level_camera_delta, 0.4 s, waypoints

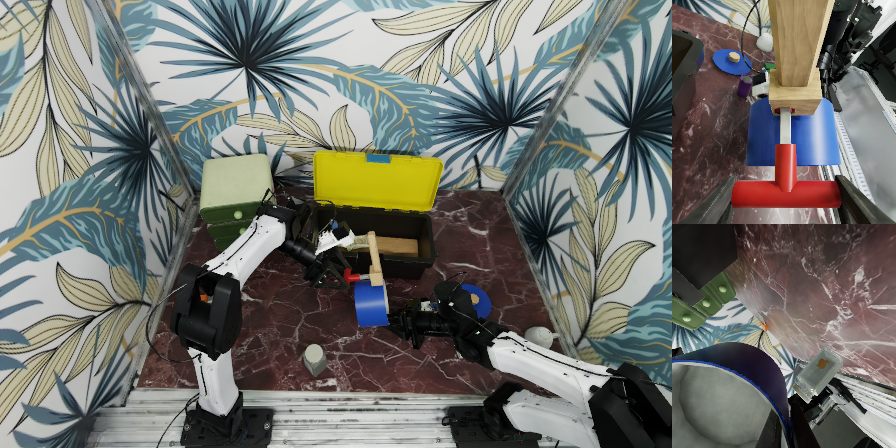R 125 782 309, -85 46 24, 19 70 -68, 5. L 27 696 383, 83 45 -33, -12 -43 -89, 67. Camera 904, 1 79 61, 100 -1 0

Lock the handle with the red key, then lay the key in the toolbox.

R500500500500500500495 L500500500516496497460
